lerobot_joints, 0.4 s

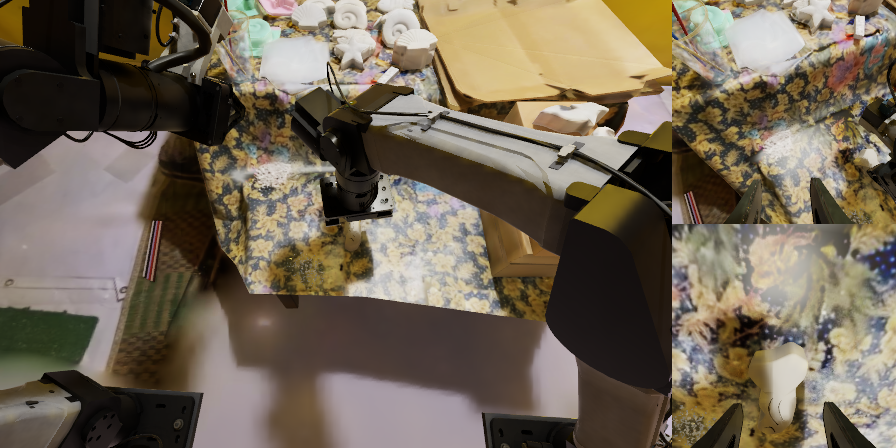R joints 44 125 101 -61 5 33, 325 -11 52, 12 1 -99, 20 -98 2, 55. L joints -22 82 74 -38 -1 -1, 376 161 236, 66 -24 -72, -35 -94 -1, 34. Camera 59 -9 551, 44 5 -90, 6 -100 -3
{"right_j1.pos": 44.2, "right_j2.pos": 124.9, "right_j3.pos": 100.8, "right_j4.pos": -60.7, "right_j5.pos": 4.5, "right_j6.pos": 32.6, "right_grip.pos": 60, "left_j1.pos": -22.1, "left_j2.pos": 82.4, "left_j3.pos": 74.3, "left_j4.pos": -37.7, "left_j5.pos": -1.1, "left_j6.pos": -0.8, "left_grip.pos": 37}

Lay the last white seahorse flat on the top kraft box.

{"right_j1.pos": 46.1, "right_j2.pos": 122.1, "right_j3.pos": 94.6, "right_j4.pos": -55.8, "right_j5.pos": 6.0, "right_j6.pos": 38.5, "right_grip.pos": 61, "left_j1.pos": -22.1, "left_j2.pos": 82.4, "left_j3.pos": 74.3, "left_j4.pos": -37.7, "left_j5.pos": -1.1, "left_j6.pos": -0.8, "left_grip.pos": 37}
